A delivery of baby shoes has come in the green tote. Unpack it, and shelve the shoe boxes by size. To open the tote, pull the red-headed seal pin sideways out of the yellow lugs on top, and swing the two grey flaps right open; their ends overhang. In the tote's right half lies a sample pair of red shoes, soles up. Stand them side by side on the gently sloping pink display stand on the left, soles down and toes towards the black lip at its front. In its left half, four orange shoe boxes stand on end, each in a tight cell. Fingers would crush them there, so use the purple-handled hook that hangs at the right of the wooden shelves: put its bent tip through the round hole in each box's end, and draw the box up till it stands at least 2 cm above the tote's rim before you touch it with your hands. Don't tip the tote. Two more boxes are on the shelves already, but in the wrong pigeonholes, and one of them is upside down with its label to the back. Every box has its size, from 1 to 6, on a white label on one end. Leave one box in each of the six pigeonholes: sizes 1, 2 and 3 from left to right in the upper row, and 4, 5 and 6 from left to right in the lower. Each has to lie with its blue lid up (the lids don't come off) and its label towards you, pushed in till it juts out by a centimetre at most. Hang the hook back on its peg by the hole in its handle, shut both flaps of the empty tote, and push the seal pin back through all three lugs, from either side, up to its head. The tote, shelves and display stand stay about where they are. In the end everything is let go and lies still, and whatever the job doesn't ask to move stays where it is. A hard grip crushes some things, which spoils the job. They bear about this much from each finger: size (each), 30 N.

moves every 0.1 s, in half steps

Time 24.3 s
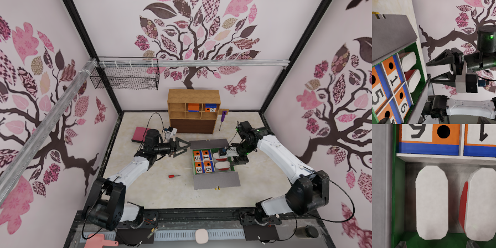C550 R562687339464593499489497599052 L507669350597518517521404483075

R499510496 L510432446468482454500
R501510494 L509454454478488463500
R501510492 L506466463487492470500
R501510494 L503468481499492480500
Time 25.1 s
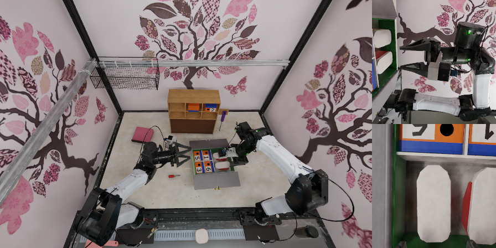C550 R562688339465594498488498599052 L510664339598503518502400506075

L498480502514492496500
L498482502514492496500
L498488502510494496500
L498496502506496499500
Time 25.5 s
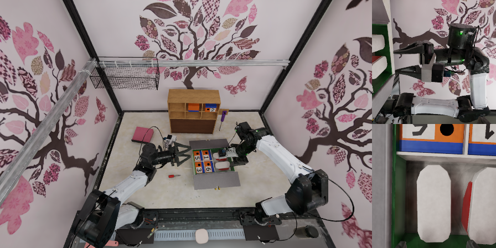C550 R562688339465594498488498599052 L509661339598500521500400501075

hold
hold
hold
hold
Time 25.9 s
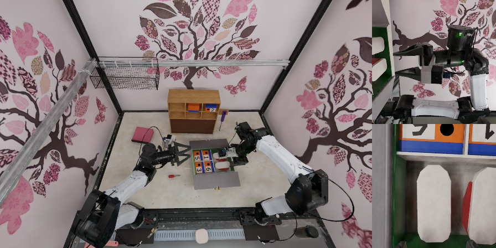C550 R562688339465594498488498599052 L509661339598500522500400500075

R491514506502502502500
R483528511504502501500
R477546508504502501495
R473552508504502501495
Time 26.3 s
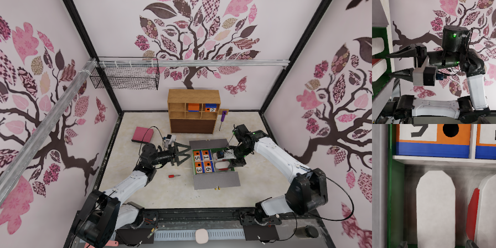C550 R560693338465594497488498599049 L509661339598500522500400499075

R479548505502500502500
R484540503502500500500
R489522508
R493510507
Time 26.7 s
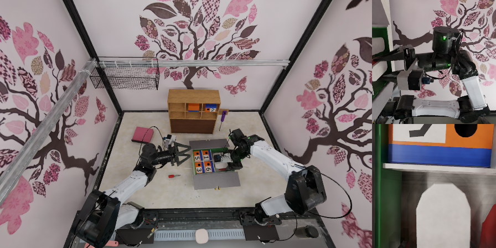C550 R558700337466594497488499599048 L509661339598500522500400500075

R495502509502500502495
R499502506502500502495
R499502504500500500492
R498502502500500500492
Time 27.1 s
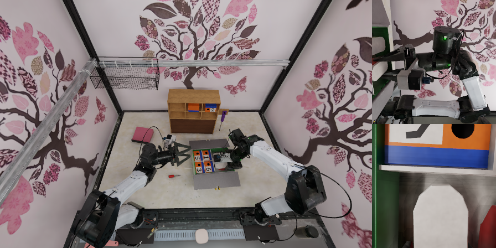C550 R558700337466594497488498599040 L509662339598500522500400500075

R498500502500500500492
R500500502500500500492
R500498502500500500492
R500498502500500500495
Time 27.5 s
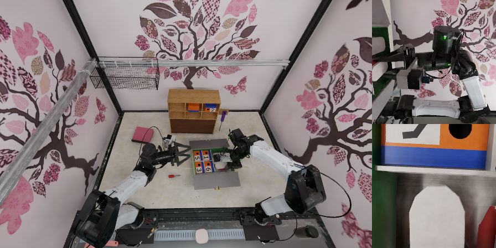C550 R558700338465594498488498599036 L509662339598500522500400500075

R500498502500500500495
R503478493498500498506
R506458485493500497500
R504418487494500499500
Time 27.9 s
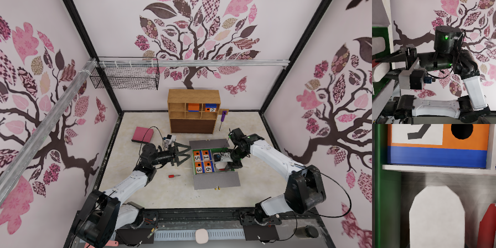C550 R558697337466594496488500599036 L509662339598500522500400500075

R501386494498498502500
R477386520513494516500
R457402537523490527500
R427438562537482543500
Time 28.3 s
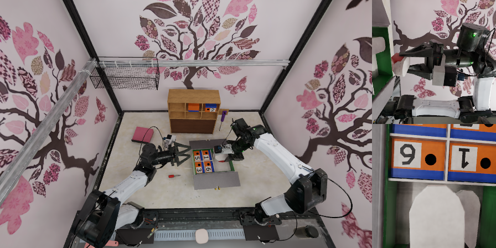C550 R554682342460592503487491599036 L509662339598500522500400500075

R401456589552476557500
R387460601563470567500
R382458600570464572500
R384444585576458571500
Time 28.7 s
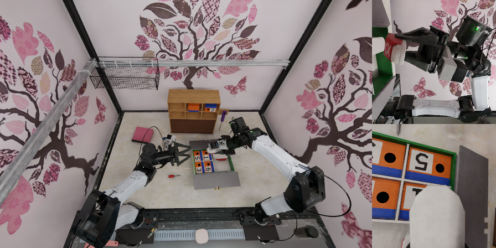C550 R542682355437576517483465592036 L509662339598500522500400500075

R388426575582454572500
R397410553586450569500
R408400535590448569500
R423396510593446564500
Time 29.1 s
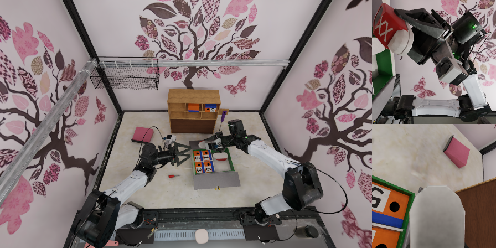C550 R529677362415548523482433572036 L509662339598500522500400500075

R434394490595444560500
R448396466596444556500
R460400450600444553500
R475414431597446547500
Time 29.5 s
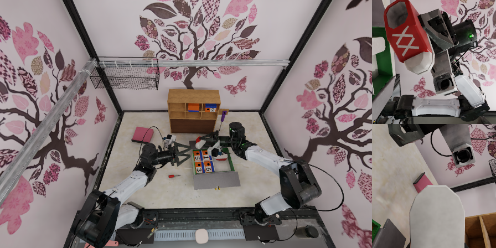C550 R522669359403518514488408539036 L509662339598500522500400500075

R485426421596448543500
R493442432576460532500
R497458446558472523500
R499464466541484516500
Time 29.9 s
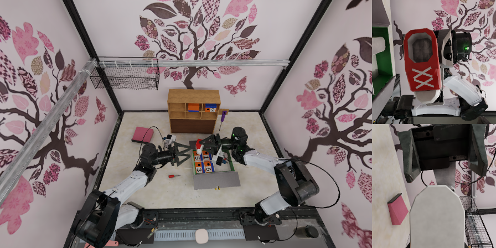C550 R521664351400503499497401510036 L509662339598500522500400500075

R500472478528490512500
R500478486520494509500
R498482490515496506500
R499488492511498504500
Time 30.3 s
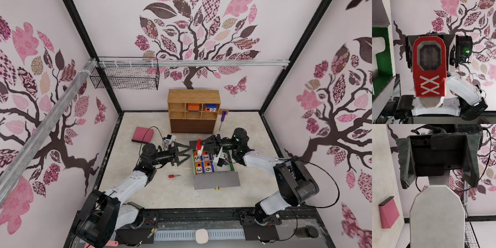C550 R521663350400500496500400503036 L509662339598500522500400500075

R499488494509498505500
R499490496509500503500
R499492496
R500496498
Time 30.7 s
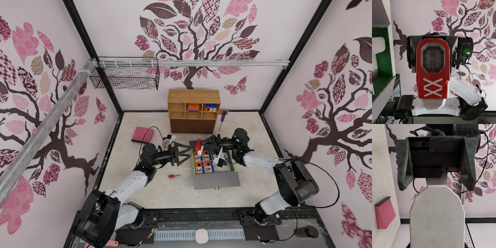C550 R520662349400499496501400500036 L509662339598500522500400500075

R500496500
R502496500
R502496500
R502496500
R502494500
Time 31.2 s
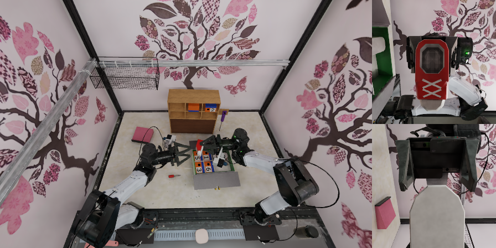C550 R520662349400499496501400500036 L509662339598500522500400500075

R500494500
R500496500
R500498500
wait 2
L515498508502498500500
L533496517502494500500
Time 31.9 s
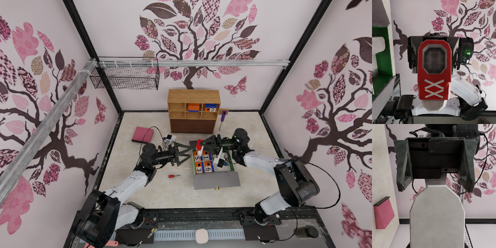C550 R520661349400499496501400499036 L509662339598500522500400500075

L550494520502494498500
L557494525502492498500
L548496523502494500500
L542496520502496500500
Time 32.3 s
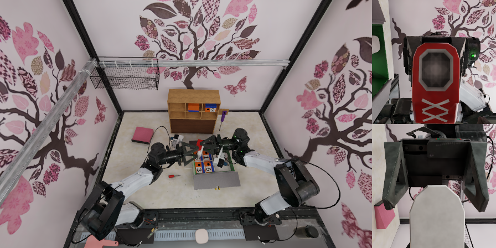C550 R520662349400499496501400499036 L519662339598501520501400501075

L523496519
L512498514
L504500512
L504500512
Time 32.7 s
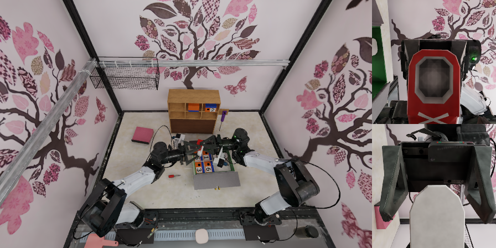C550 R520662349400499496501400499036 L520662340598501521501400501075

L504498510502498500495
L504498510502498500495
L503498508502498500492
L503498506502498500492
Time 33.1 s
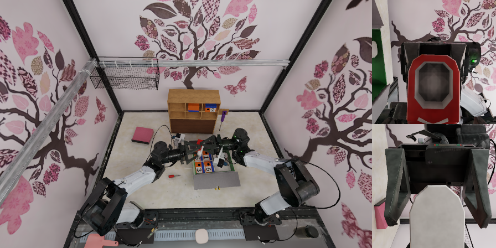C550 R520662349400499496501400499036 L521662341598501522501400501066

L502500502502500500492
L502500500502500500492
L500500500502500500492
L500500500502500500492
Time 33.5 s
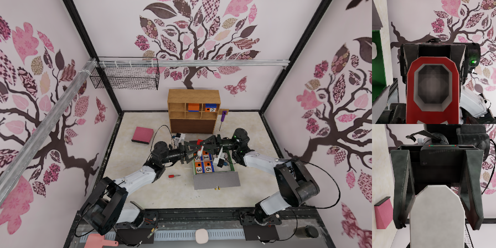C550 R520662349400499496501400499036 L521661342597500522500400500054

L500500500500500500492
L500500500500500500492
L500502500500500500492
L500502500500500500492
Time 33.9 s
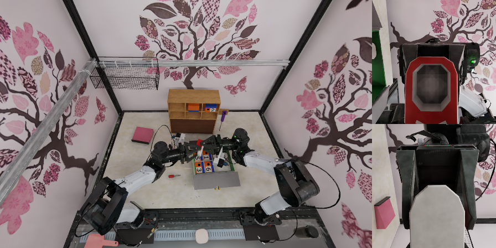C550 R520662349400499496501400499036 L521661342597500522500400500042

L500502500500500500492
L500502500500500500492
L500500498500500500492
L500500498500500500492
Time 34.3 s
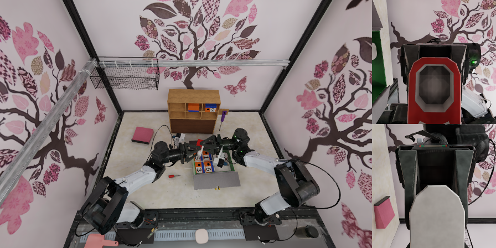C550 R520661349400499496501400499036 L521662342597500522500400500036

L500500498500500500495
L500500498500500500495
L500500498500500500506
hold
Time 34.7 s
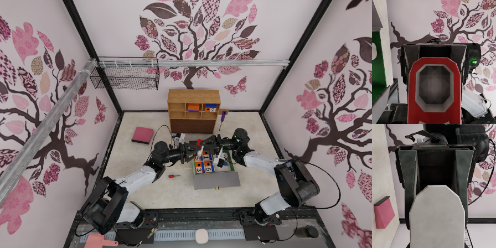C550 R520661349400499496501400499036 L521662342597500522500400500036

hold
hold
R500500500500498500526
R500500500500498500526
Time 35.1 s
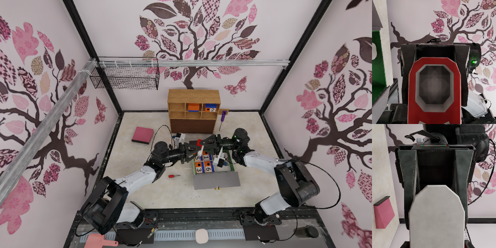C550 R520661349400499496501400499053 L521662342598500522500400500036

R500500500498498500517
hold
hold
hold
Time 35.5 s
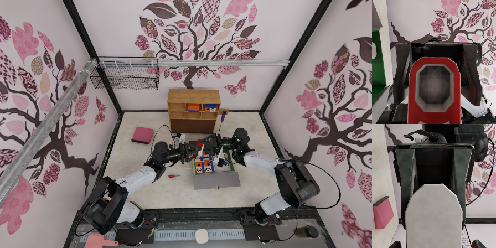C550 R520661349400499496501400499061 L521662341598500522500400500036

R520506499496498499500 L477504496502500502500
R538510500493496497500 L460510492503502506500
R562518506481506495500 L426522506512492514500
R579526512468518491500 L404530521522484521500
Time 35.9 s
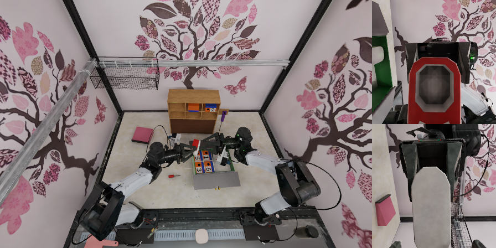C550 R526661351400499497501400502061 L514662343596502527503400496036

R574538504449530484500 L390546544531472531500
R563544500434538478500 L388560560535466541500
R554552497423542474500 L387566567534466549500
R557568499416548469500 L387568569533468555500
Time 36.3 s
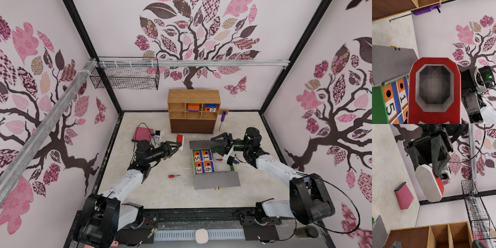C550 R535662351401508513496403525061 L494669354587513548524405482036

R559576501411550464495 L386564571532470560500
R561574498410552460495 L386554575532472562500
R562564496414550457494 L383548579529474566500
R565562492415550453500 L383552581523476567500
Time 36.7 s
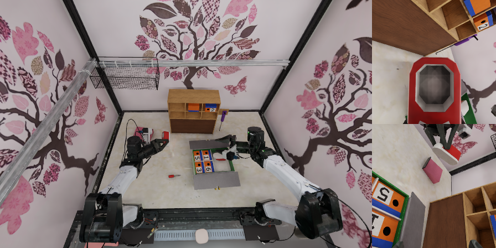C550 R543668352410532529490420559056 L475677366570528565555420476036

R567564485415546451500 L381554580517480570500
R568564479416544447500 L379556578513484571500
R569568477416542445500 L377556576508488574500
R573572472414540441500 L376556575502490573500
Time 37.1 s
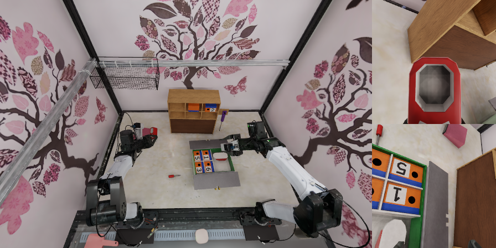C550 R550670354424557532490442581055 L458684377552542574578441478036

R574568468415536439500 L378556572496494574500
R575562464419534436500 L378558570491496572500
R567554465425528439500 L375558569487500571500
R559550466432522444500 L375560567482502568500
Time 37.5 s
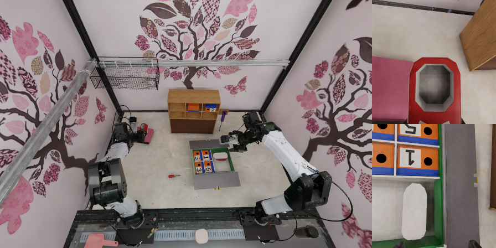C550 R559676356451586517495477597055 L436692391528560575596476483036

R536558474449516458500 L383556565481504560500
R517568479463510471500 L391552564480506554500
R503566471473504484500 L424562547486504537500
R497558468480500491500 L452572530491504522500
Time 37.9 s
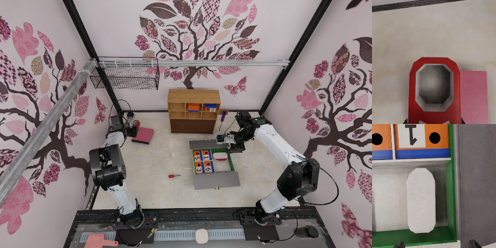C550 R561683355463593507497492600055 L421699402513569571598500482036

R499546470483498495500 L481578505491502506500
R500530478487498496500 L492572499492500499500
R503520483489498498500 L495552497495500497500
R503520481489498498500 L496534499
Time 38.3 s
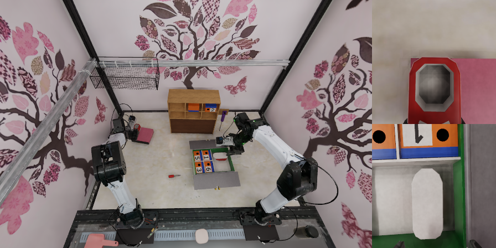C550 R560685354464593505497494600055 L420707402512572568598502481036

R503520481489498498500 L496520503
R503520481489498496500 L496516503
R503516483489498498500 L496518501
R502512486493498497500 L498518498495498495500
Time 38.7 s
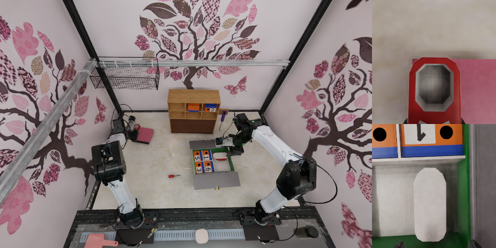C550 R561687353465593503497496600055 L419708402511572569598502482036

R502506489 L500514498
R503502491 L504506499
R501498496 L504498499
R502498498 L504496499
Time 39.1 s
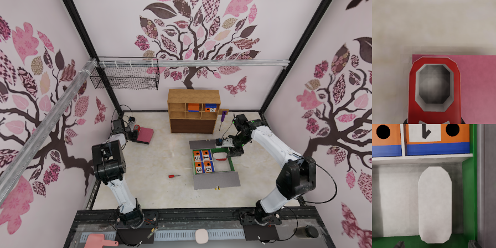C550 R561688352465594501497498600055 L419710402512572568598501482036

L504498499
hold
hold
hold
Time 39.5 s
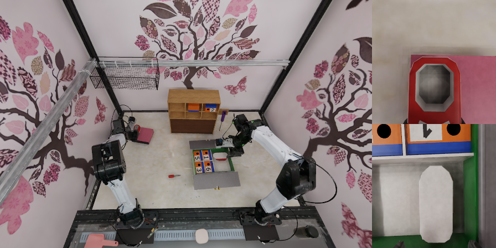C550 R561688352466594501497498600055 L419710402512572568598500482036

hold
R493512507502502502495
R486528512505502503495
R478548514505502503494 L501508508506502501500
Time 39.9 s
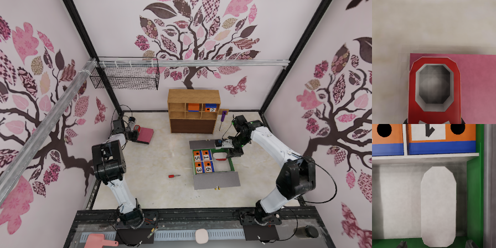C550 R560691351466594500496499600050 L419710402513573567598500482036

R474558514505502503500 L504522514511502502500
R476552514504502501500 L504534510509502503500
R480546511502502502500 L506550501502502502500
R487532506 L506538497
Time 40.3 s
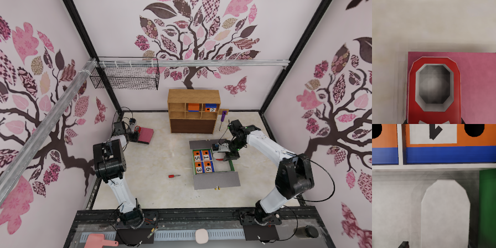C550 R557698351466594499494499600048 L419714402513572569598500482036

R493518509 L506520501
R496508513502504502495 L504506501504502501514
R496506511500504502495 L506504501504502501511
R497506509500504500492 L506508499502502502507
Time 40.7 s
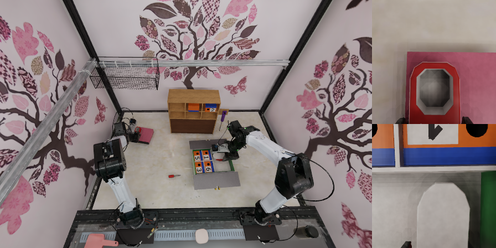C550 R557699351465594500494498600043 L419715403513571570598501481047

R497506509500504500492 L506510497
R497506507500504500492 L505510495
R499504504500502500492 L503510495
R498504502500502500492 L501508496
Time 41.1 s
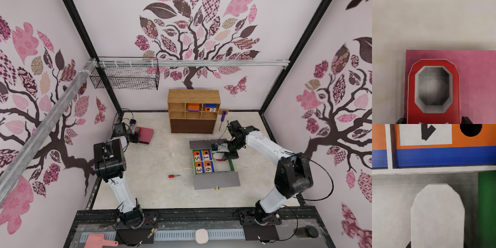C550 R557699352465594500496498600036 L420715402513570570598501481047

R498502502500500500495 L500504498
R498502502500500500495
R501482494496500499506 L495490483498500498500
R504462485491500497500 L495480466
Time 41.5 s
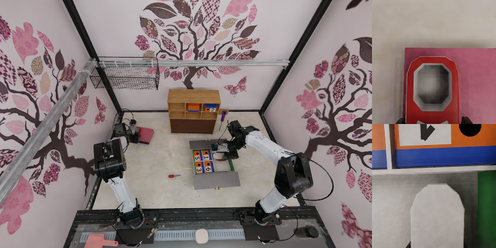C550 R557699352466594500496499600036 L420716401513571569598500481047

R502422489494498501500 L498454452499500494500
R501382494499498504500 L501420443506498489500
R477378518517494516500 L534394444516496473500
R455392536529488528500 L571394440523496456500
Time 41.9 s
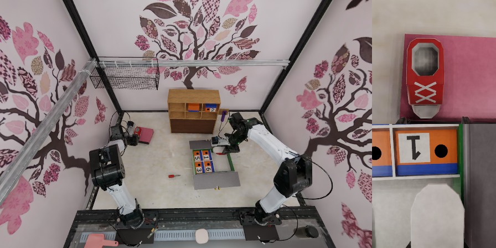C550 R555686356464593504496495600036 L422708393516569571598494483047

R428426554543478544500 L609408434520498438509
R403438574558470558500 L623414434517500428509
R389438581572462568500 L632408436514504423510
R386432573578458571500 L632402436514506421505
